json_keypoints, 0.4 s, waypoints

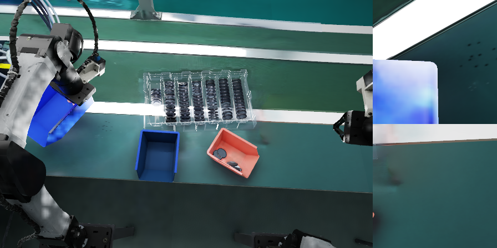R 273 -357 287, 39 2 -92, -2 -100 -3, 38. L 379 315 154, 5 10 -99, -51 -85 -11, 2. Camera 55 -9 803, 38 2 -93, 5 -100 0
{"right": {"points": [225.5, -359.3, 397.1, 273.2, -327.6, 287.7, 271.9, -385.8, 285.7]}, "left": {"points": [373.7, 303.2, 273.3, 373.4, 305.4, 152.8, 384.9, 324.6, 155.2]}}

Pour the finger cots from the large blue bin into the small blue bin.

{"right": {"points": [224.5, -359.3, 402.5, 276.7, -330.1, 294.3, 274.9, -389.2, 293.7]}, "left": {"points": [373.7, 303.2, 273.3, 374.1, 306.4, 152.9, 384.2, 323.5, 155.1]}}
